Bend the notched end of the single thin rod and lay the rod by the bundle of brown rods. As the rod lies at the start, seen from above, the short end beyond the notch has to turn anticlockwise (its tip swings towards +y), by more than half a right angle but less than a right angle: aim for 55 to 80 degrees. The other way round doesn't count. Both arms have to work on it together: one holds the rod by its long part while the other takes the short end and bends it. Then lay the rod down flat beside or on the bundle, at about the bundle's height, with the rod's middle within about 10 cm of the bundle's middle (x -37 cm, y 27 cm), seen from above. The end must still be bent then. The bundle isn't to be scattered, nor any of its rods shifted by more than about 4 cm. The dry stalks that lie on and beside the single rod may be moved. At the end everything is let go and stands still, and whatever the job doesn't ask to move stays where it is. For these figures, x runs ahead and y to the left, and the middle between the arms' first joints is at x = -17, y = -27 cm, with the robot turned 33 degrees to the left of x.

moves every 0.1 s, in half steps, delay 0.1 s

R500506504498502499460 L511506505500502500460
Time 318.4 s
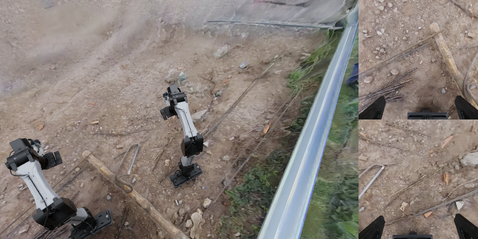C549 R493709445476588540586500551094 L346709360478590538586499551095

R499512506498504499460 L521510507498504499460
R498528514494510499460 L545522516496510500460
R497540521491516500474 L562524523497512503472
R497536523491516500483 L557518519498510504481
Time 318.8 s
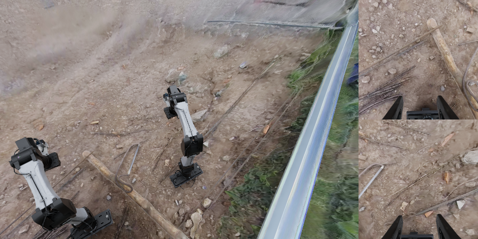C549 R493712446477589539587501549040 L351712362482592536589500546040

R495538526494518499500 L555518520498508504495
R494540528494520499500 L556520523498506504500
R495546531492522499500 L565528527497508503500
R495534526494518499500 L548518519
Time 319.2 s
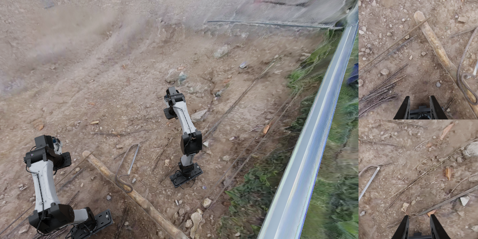C549 R493718448481592536591502542030 L363717365485593534593501537029

R494534528494518499500 L544518520501502503500
R495536526493518501500 L549520522501504503500
R494546528491520500500 L565526527498508504500
R497540523494516499500 L551518523
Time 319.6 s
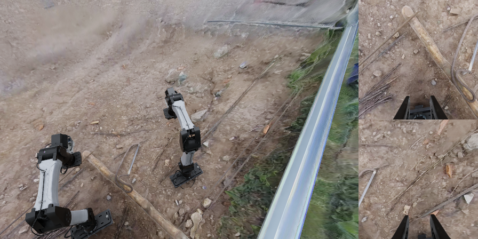C549 R493724452485593533594504534030 L373722369488594532595502530029

R498538525494518499500 L547520523499502502500
R497538527494520499500 L549528526497504501500
R496546529492522499500 L563538530495508502500
R497540523492518499500 L549530526496506500500
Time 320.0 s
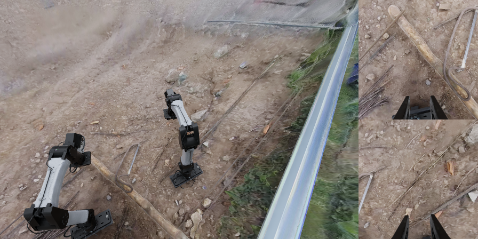C549 R493730455488595530597505525030 L383726372489595531597503523029

R497540521492518499500 L549528528497504501500
R497538523492520499500 L552530530497504501500
R498548525490522498500 L567536532495510502500
R497542521492518499500 L552532525495506502500
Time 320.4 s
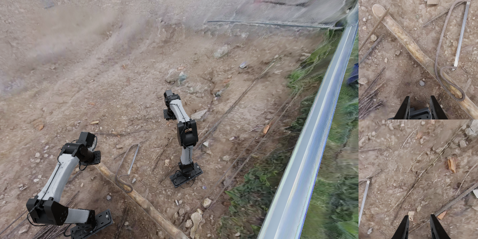C549 R492737458490596526599505516030 L393731375492596528599504516029

R499542522492518499500 L548530524495506502500
R499542522492518499500 L552530525497506503500
R499548526490522498500 L568534530495510502500
R502540521491518496500 L554526526497508501500
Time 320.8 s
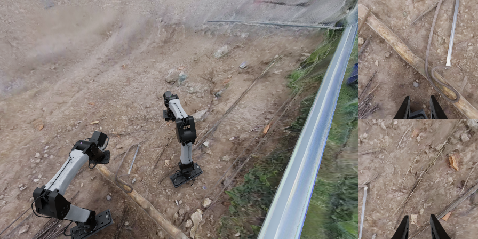C549 R492743461493597522600506508030 L403736378493597524599505509029

R502540521491520496500 L552522530498506499500
R503538523493520497500 L559516535501508498500
R502544529490522498500 L572522539498512499500
R502534525495518498500 L560518531498510499500
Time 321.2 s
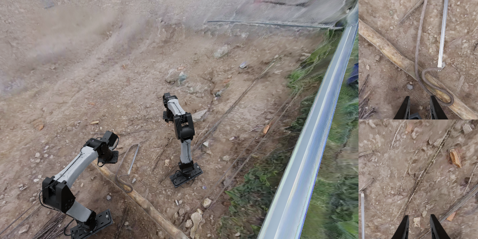C549 R491750463496598517600504500030 L412742382494598521600506502029

R500532529495520498500 L559520529498510499500
R502528529495522498500 L563520530499510497500
R502538534493524497500 L579524535497512497500
R504532526495520498500 L565522527497510497500
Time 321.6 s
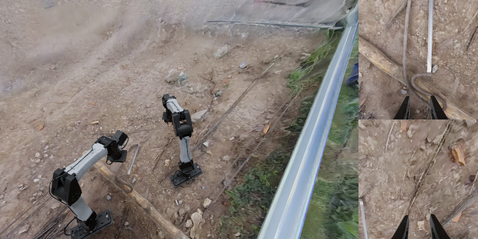C549 R491757466497599512600504491030 L422747386495598518600506495029

R504532526493520497500 L565522527495510496500
R505532528493520497500 L567522526495510496500
R503540532491522496500 L580526531495514498500
R505534522493520497500 L565526520495512498500
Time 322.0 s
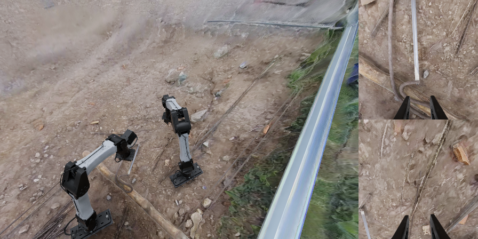C549 R490763470499600508598502483030 L432751390496599517599506488029

R505530518493518497500 L564526520493512497500
R504524520495518498500 L564526520493512497500
R505528524493518497500 L577530528490516498500
R505526518492516499500 L562528513489514500500
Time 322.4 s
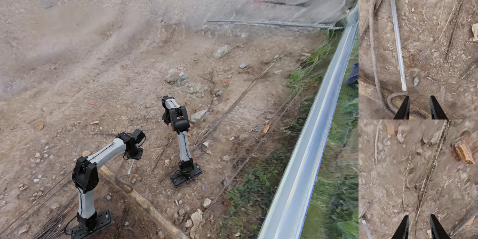C549 R490768472500600505597501475030 L443756395498599515598504482029

R506520511493512497500 L559534509488516501500
R505512509495510498500 L558534508488516501500
R505510509496510498500 L569538518489518500500
R505510504495508498500 L553534508488514501500
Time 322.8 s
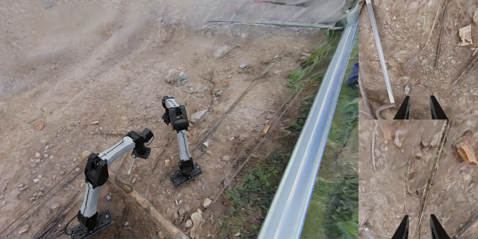C549 R490771475501600504595500470030 L453761399500599512597503475029

R506508501495506498500 L541546505488512501500
R506506501496504498500 L536554507488512503500
R506502501 L537562514490512502500
R506502501 L530550507490510502500
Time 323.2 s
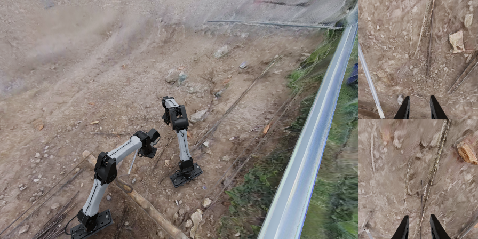C549 R490772475501600503595500469030 L461768403501600510595502470029

R506502501 L518546499492508503500
R506502501 L513536501496506500500
R506502501 L513536506
R506502501 L512540508
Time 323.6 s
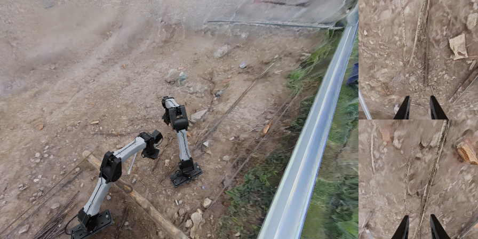C549 R490772475501600503595500469030 L463775404500600507595502467029

R504502500 L510542507
R503502497 L510534507
R502502495 L509522504
R502502496 L508518506
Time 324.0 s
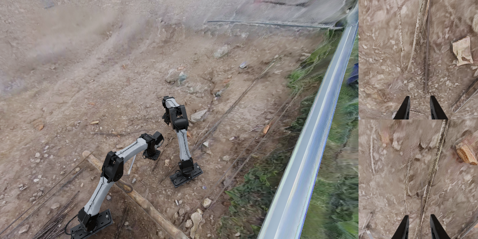C549 R490772476501600503595500468030 L464780405500600507594503467029

L508518506
L506524505
L506528505
L505524502
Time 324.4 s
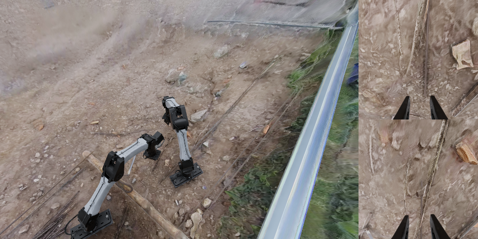C549 R490772476501600502595499468030 L465781406500600507594502467029

L504518502
L504510500
L504506500
L504506500
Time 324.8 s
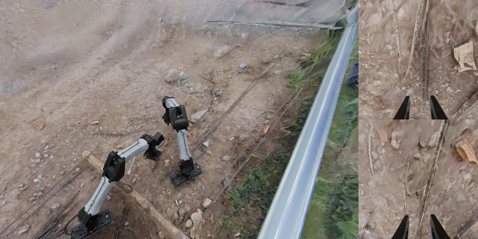C549 R490772475502600502595499468030 L465783406500600507594502467029

L503508499
L503508499
L503508499
L503508497
L503508497
L503508497
L501508498
L501508498
L501508498
L501508498
L505528498
L509548500
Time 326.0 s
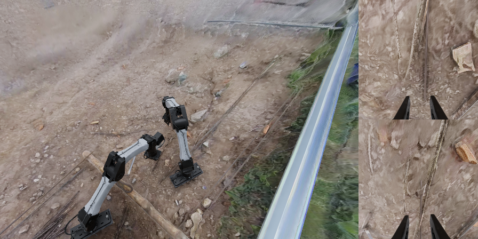C549 R491772475502600502595499468030 L465783407500600508594502466029

L512570503498502499500
L513578501
L513572499500502500500
L510564498
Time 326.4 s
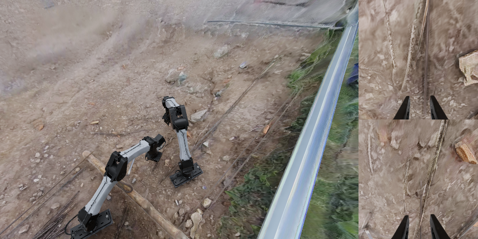C549 R491772475502600502595499468030 L466791408500600508594502466029

L509554495
L505546494
L503540493
L500538489
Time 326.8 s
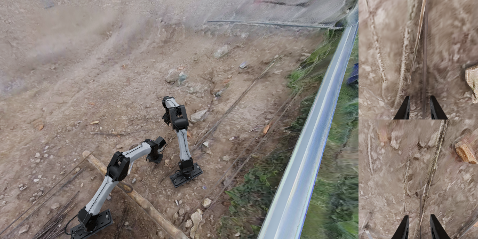C549 R491772475502600502595499468030 L468797408501600509594502466029

L499536488
L499526488
L499518488
L499518488
L499518487
L499518487
L499518488
L499518488
L499518487
L499518488
L499518487
L499518488
L499518488
L499518487
L499518488
L499518488
L499526487
L499532488
L499538488
L499544488
L499546487
L499536487
L499528487
L499528487
L499528488
L499528488
L499528487
L499528488
L499528487
L499528487
L499528487
L499528488
L499528488
L499528488
L499528488
L499526488
L499518488497500503471
L499508488497500501471
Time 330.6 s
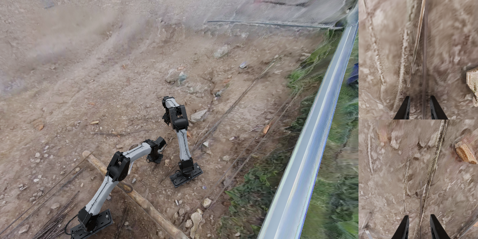C549 R491772475502600502595499468030 L468798409502600509594501466020

L494506489497500503489
L490508487494500504500
L490508487494500504500
L490508487494500504500
L490508487494500504496
L490508487494500504496
L490508487494500504496
L490508487494500504496
L490508489496500505496
L491506490
L491506490
L491508490
L491508490
L491506490
L491506490
L491508490
L491506490
L491506490
L491508490
L494494495499500502496
L496482498502500501496
L500456509510500498496
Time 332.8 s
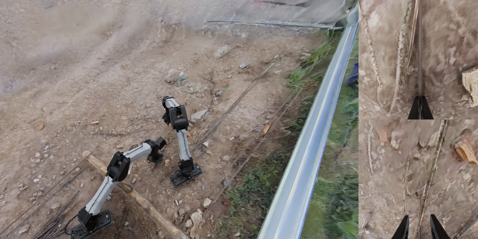C549 R491772475502600502595499467030 L469798409503599510594501465005

L506428520517500497496
L510400531523500493496
L517374545531500490496
L522368549532500488496
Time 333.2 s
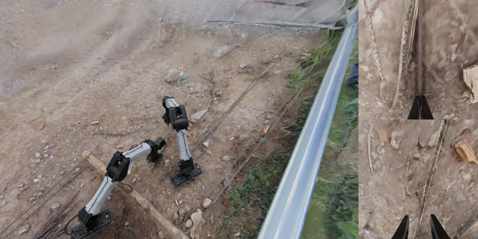C549 R491772475502600502595499467030 L468796408502599511594501466005

L521376547532500488496
L517412536524500491496
L511440525518500495496
L510456517513500495496
